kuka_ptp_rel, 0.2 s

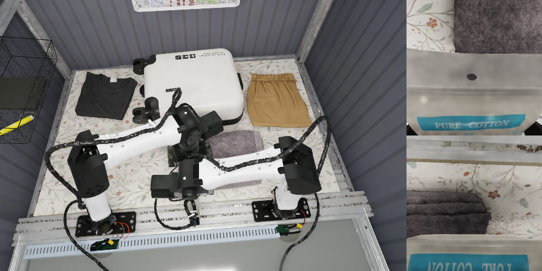R joints 86 98 75 -66 21 -97, 83 1 103, 36 0 -93, -3 100 -1, 85. L joints -64 105 92 -77 0 -66, 152 0 126, 1 1 -100, 3 -100 -1, 92. Camera -182 -21 878, 50 -3 -86, -8 -100 -1

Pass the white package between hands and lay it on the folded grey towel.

R: PTP_REL {A1 -0.64, A2 -0.17, A3 -0.28, A4 -0.41, A5 -0.29, A6 1.68}
R: GRIP(74.1)
L: PTP_REL {A1 1.34, A2 -2.99, A3 0.34, A4 -3.33, A5 -0.01, A6 3.41}
L: GRIP(93.2)
